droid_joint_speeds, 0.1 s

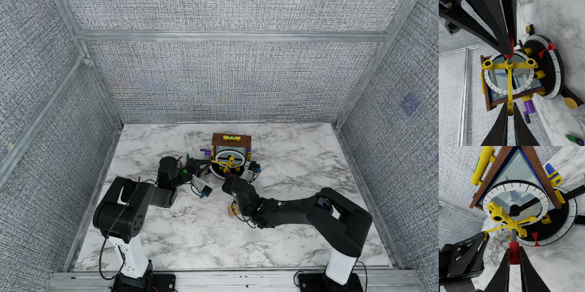R joints 52 106 48 34 31 61, 359 16 113, 89 30 -34, -2 -71 -70, 15. L joints -13 105 39 54 39 108, 405 100 131, 60 -78 -17, 4 24 -97, 11. Camera -119 60 885, 63 0 -78, -1 -100 0

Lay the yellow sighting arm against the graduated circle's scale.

[-0.03, 0.03, 0.03, 0.00, -0.03, -0.01, 1.00, 0.02, -0.02, 0.01, -0.03, 0.02, 0.01, 1.00]
